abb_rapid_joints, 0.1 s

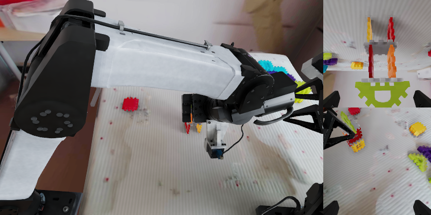R joints -30 73 52 -69 -49 -90, 233 -295 168, 38 66 -64, 87 -50 -1, 94. L joints -72 126 107 -63 -42 103, 246 -85 127, 67 10 -74, -14 99 1, 93. Camera -99 22 501, 67 1 -75, 5 -100 3
T_ROB_R: MoveAbsJ [-29.7,73.4,52.0,-68.9,-49.5,-89.9], vmax, fine, tool0;
T_ROB_R: g_MoveTo 93.8;
T_ROB_L: MoveAbsJ [-72.0,125.6,106.5,-63.0,-41.9,102.5], vmax, fine, tool0;
T_ROB_L: g_MoveTo 93.4;

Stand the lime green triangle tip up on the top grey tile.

T_ROB_R: g_MoveTo 94.6;
T_ROB_L: MoveAbsJ [-73.2,120.5,109.6,-73.5,-42.2,99.8], vmax, fine, tool0;
T_ROB_L: g_MoveTo 94.3;
